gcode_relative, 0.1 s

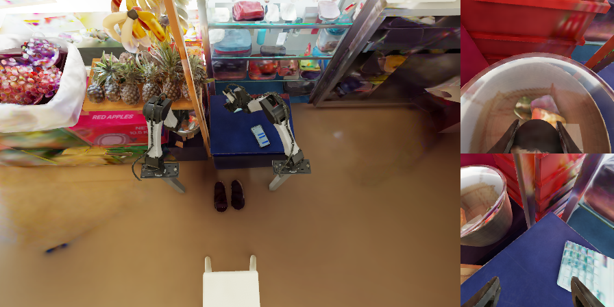R 455 -23 246, 51 56 -65, 74 -67 -1, 70. L 434 269 201, 79 -9 -61, -4 -99 10, 40. Camera -338 -14 1498, 33 -1 -94, -3 -100 0

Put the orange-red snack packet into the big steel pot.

T1 G91 G1 X0.0 Y0.0 Z0.0 A0.0 B0.0 C0.0 S70.4
T2 G91 G1 X-1.4 Y-0.2 Z-2.8 A0.4 B0.7 C-0.5 S0.0
